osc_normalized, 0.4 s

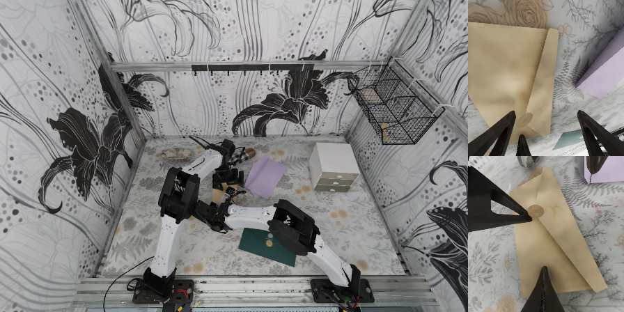R 306 122 16, 68 0 -73, -33 -89 -31, 0. L 399 74 40, -4 -27 -96, -3 -96 27, 90. Camera -131 52 892, 64 1 -77, 0 -100 -2

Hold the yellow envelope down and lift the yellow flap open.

[0.013, 0.037, 0.003, 0.000, 0.005, 0.005, 1.00, 0.004, 0.020, -0.007, 0.000, 0.000, 0.000, -0.96]
